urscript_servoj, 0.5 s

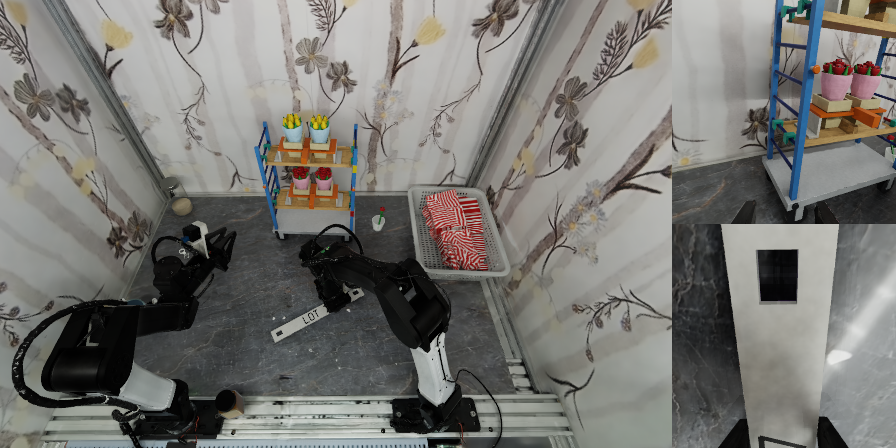R joints 41 116 83 -57 2 103, 281 -61 28, 2 -3 -100, -88 -47 0, 33. L joints 0 88 26 67 25 -7, 402 227 208, 89 -45 6, -46 -88 9, 33. Camera -123 -67 891, 63 0 -77, -1 -100 0
servoj([0.7168, 2.0173, 1.4412, -0.9925, 0.0321, 1.7970]) # right
rq_move(167) # right
servoj([0.0054, 1.5442, 0.4517, 1.1614, 0.4377, -0.1299]) # left
rq_move(168) # left

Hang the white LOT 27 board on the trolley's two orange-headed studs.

servoj([0.7543, 1.7255, 1.2372, -0.2229, 0.4519, 1.7058]) # right
rq_move(197) # right
servoj([0.1138, 1.6368, 0.3277, 1.4496, 0.6788, -0.1009]) # left
rq_move(167) # left
